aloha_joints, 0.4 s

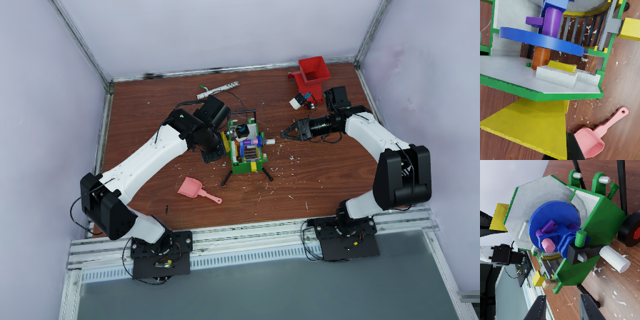R joints 5 81 54 -40 -61 -4, 273 -131 176, 11 89 -45, 46 -44 -77, 25. L joints -44 83 79 -66 -3 35, 231 90 192, 27 -21 -94, -95 -23 -22, 3. Camera -199 45 936, 46 -2 -89, -9 -100 -2
[-0.773, 1.453, 1.373, -1.153, -0.045, 0.603, 0.04, 0.088, 1.422, 0.950, -0.690, -1.071, -0.076, 0.29]

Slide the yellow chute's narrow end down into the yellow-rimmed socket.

[-0.774, 1.450, 1.366, -1.140, -0.036, 0.603, 0.18, 0.088, 1.422, 0.950, -0.690, -1.071, -0.076, 0.29]
